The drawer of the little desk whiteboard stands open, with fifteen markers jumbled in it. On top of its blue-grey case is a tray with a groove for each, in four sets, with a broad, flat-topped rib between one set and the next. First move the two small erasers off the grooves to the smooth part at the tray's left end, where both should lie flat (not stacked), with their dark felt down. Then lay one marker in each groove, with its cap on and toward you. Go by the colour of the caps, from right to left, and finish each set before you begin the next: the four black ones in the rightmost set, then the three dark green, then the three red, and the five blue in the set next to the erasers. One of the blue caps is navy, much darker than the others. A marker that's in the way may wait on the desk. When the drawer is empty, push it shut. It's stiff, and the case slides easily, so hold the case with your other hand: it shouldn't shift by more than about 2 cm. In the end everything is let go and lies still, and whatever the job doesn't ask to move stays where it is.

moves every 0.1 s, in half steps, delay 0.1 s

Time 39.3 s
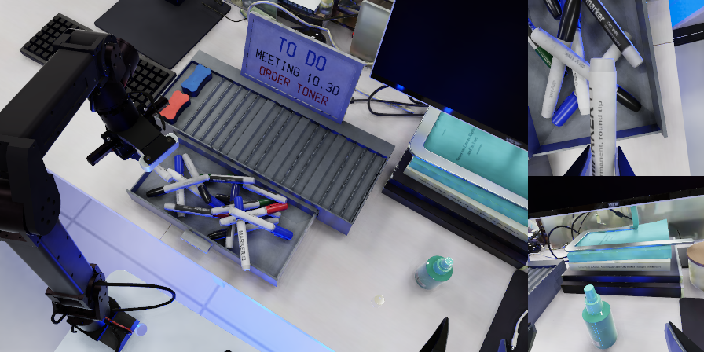C564 R578681273530508595593517469088 L447695349522596481437499422014

L493506516502452499490
L493506516502452499490
L493506516503454498490
L494504517503454498490
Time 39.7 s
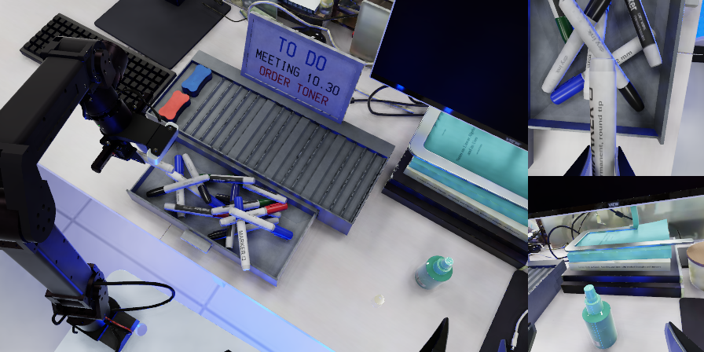C564 R578681273530508595593517469088 L445696351525596488462499408015

L494504517503454498490
L494504517503452496490
L494504517503452496490
L493504520503454498490
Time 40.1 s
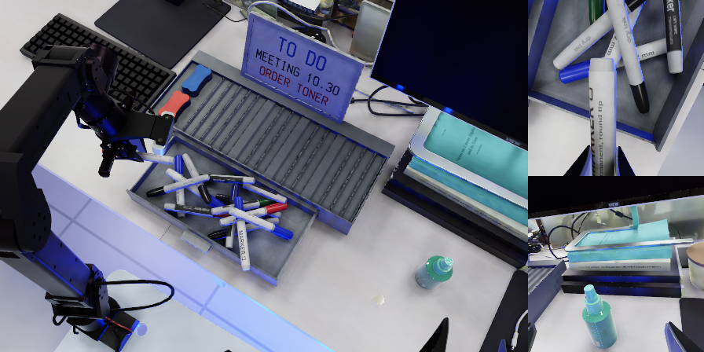C564 R578681273530508595593517469088 L443697353527596496490498401015

L493504520503454498490
L492504518502454499490
L490504519502452499490
L487506518503452501490
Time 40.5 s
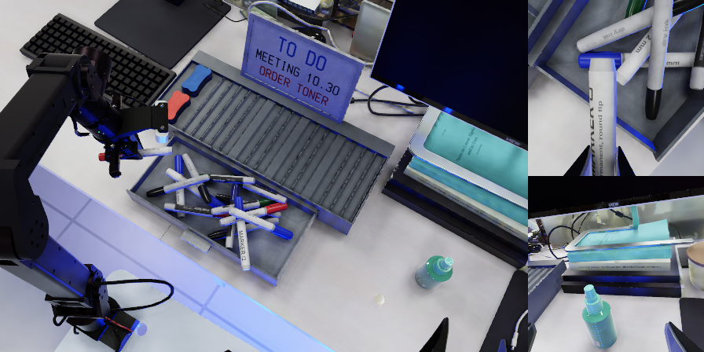C564 R578681273530508595593517469088 L441698354528596503518498402015

L486506519504452503490
L487504521504454503490
L487504521504454500490
L486504519504452500490
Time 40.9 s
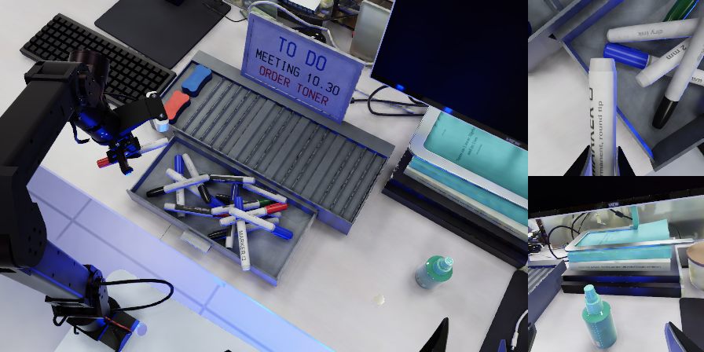C564 R578681273530508595593517469088 L439699356525596509541498409015

L486504519503452501490
L487504521504452503490
L487504521504452503490
L487506521505452502490
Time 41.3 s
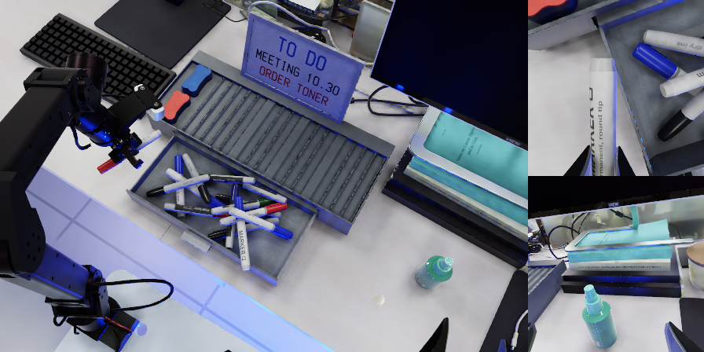C564 R578681273530508595593517469088 L437701358520597516569498427015

L487508521504454500490
L487534518504464500490
L491552516505476502490
L493558516504484503490
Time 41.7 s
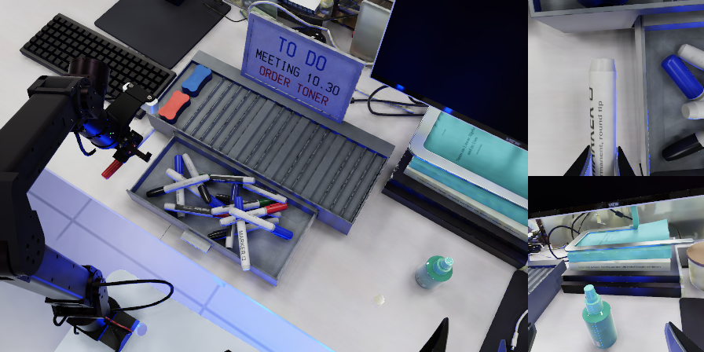C564 R578681273530508595593517469088 L435707359515597519583498444015

L496532518505490502490
L498524517507496501490
L499526514507498501490
L499530510
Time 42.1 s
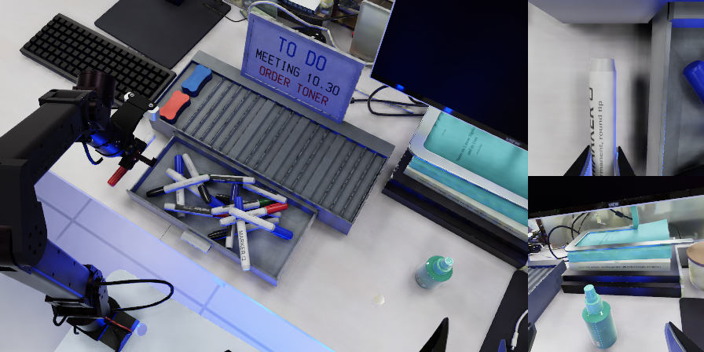C564 R578681273530508595593517469088 L435712359514597521585498448015

L498524513
L498518513
L498510513
L499510510
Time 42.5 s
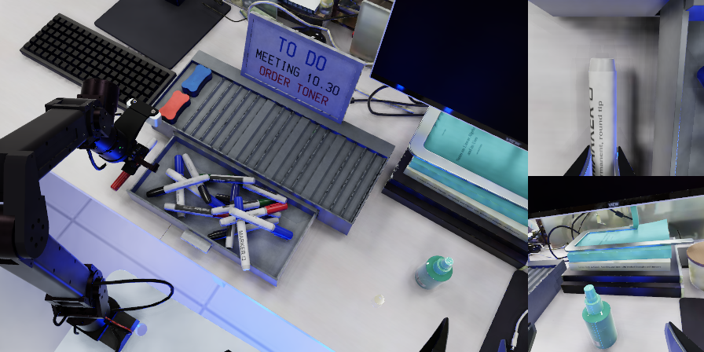C564 R578681273530508595593517469088 L435717360515597521585498448015

L499512510
L499516510
L499516510
L499510510
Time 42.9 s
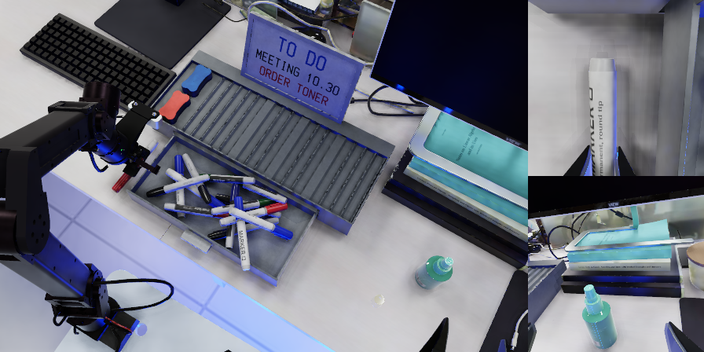C564 R578681273530508595593517469088 L435719360515597521585498448015

L499504510504500503514
L499500510504500503506
L497500511
L497500511
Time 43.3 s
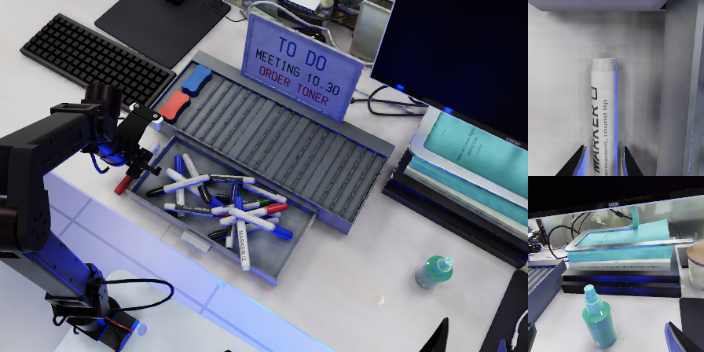C564 R578681273530508595593517469088 L435720360514597521585499448021

L497500511
L498498508
L498498505
hold
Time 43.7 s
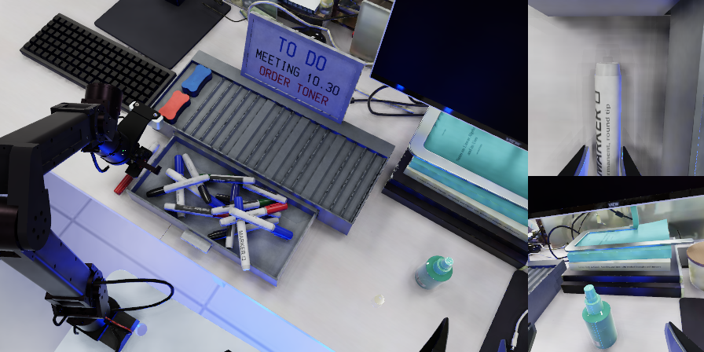C564 R578681273530508595593517469088 L435720361514597522585500448020

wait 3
L498476497
L496452493
L505436481502514499506
L511438471503528496506
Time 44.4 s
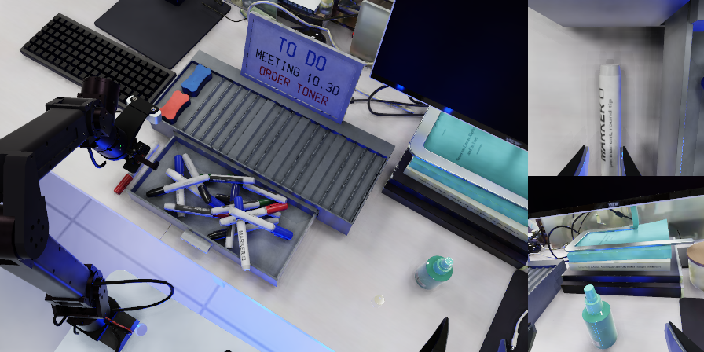C564 R578681273530508595593517469088 L434713361514596524585501447022

L519454464502538495500
L522468465503542494500
L524478464503544494500
L525480466502544492500
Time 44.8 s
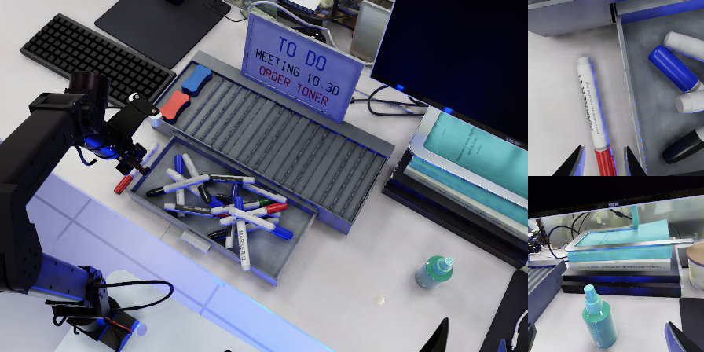C564 R578681273530508595593517469088 L437705356522595523570501428026

L525482466502544492500
L525482466502542492500
L526482465504544491500
L526482465503544489500
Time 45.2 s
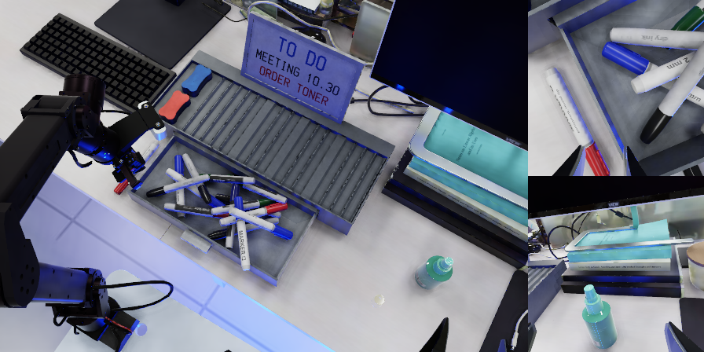C564 R578681273530508595593517469088 L441702350531593518550501413026

L519488476501530493500
L517490477501526493500
L518490479501526493500
L518490479500526491500
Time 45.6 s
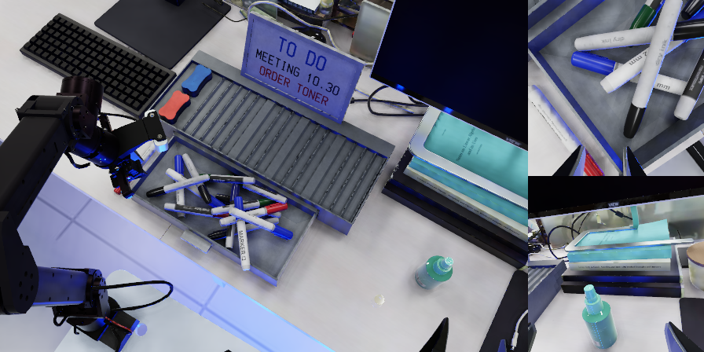C564 R578681273530508595593517469088 L444700347536592514534501406026

L516494480501524493500
L516498480501522493500
L514500481501520493500
L514504481498520492500
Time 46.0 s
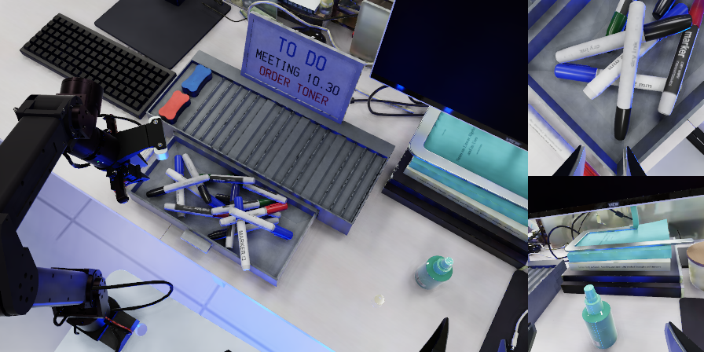C564 R578681273530508595593517469088 L445699345540591510522501402026

L515508482498518492500
L512506484497514495500
L509502491497508495500
L507500492497504495500
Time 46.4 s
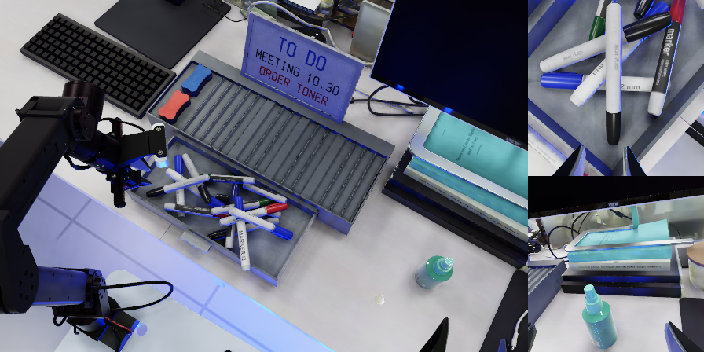C564 R578681273530508595593517469088 L446701343542591507515501401026

L508498493
L508498493
L506498494
L504498495
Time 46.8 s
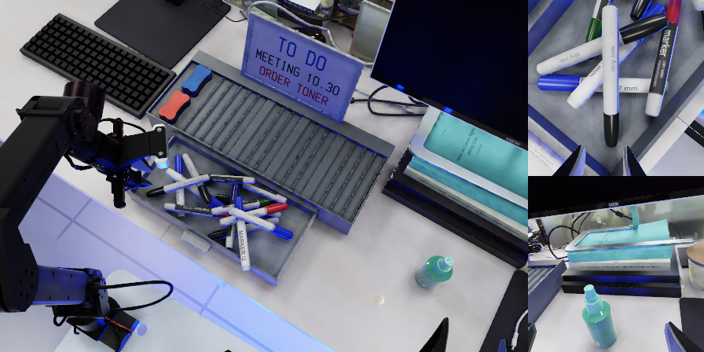C564 R578681273530508595593517469088 L447700343543590506514500401026

L503500496
hold
hold
hold
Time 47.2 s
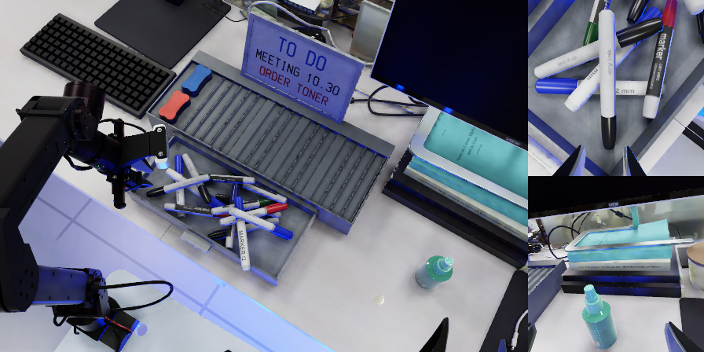C564 R578681273530508595593517469088 L447700342544590505513500401026

L502508499502500492500
L505516502503500485500
L509524504504500475500
L511528508508500468500
L520534507508502473500
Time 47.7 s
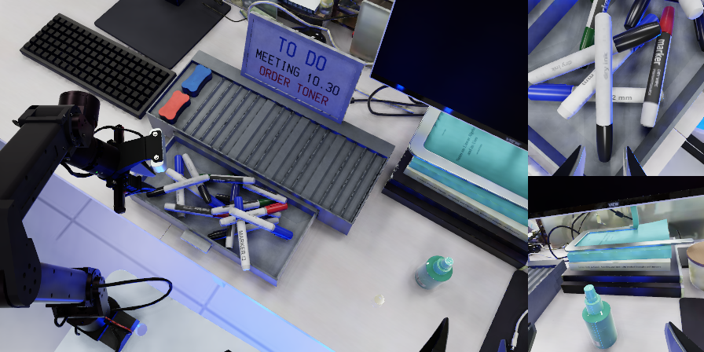C564 R578681273530508595593517469088 L448705342556583506514498401026

L528538510507502480500
L527534512506502490500
L525526511
L519520510
